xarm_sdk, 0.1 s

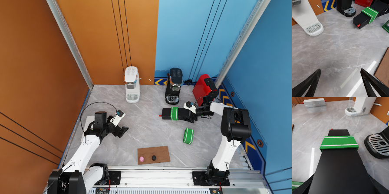R 396 -216 63, 21 80 -57, 97 -25 0, 82. L 281 218 121, 56 -50 -66, -67 -74 -1, 94. Camera -123 59 877, 64 1 -76, 1 -100 0
right.set_servo_cartesian([395.7, -216.0, 63.4, 179.6, -55.3, 76.1])
right.set_gripper_position(732)
left.set_servo_cartesian([280.6, 218.1, 121.4, -179.2, -48.5, -42.5])
left.set_gripper_position(843)

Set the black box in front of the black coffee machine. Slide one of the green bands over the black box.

right.set_servo_cartesian([404.0, -220.4, 47.6, 179.6, -56.0, 75.2])
right.set_gripper_position(351)
left.set_servo_cartesian([273.4, 260.0, 118.2, -178.6, -50.0, -34.2])
left.set_gripper_position(850)
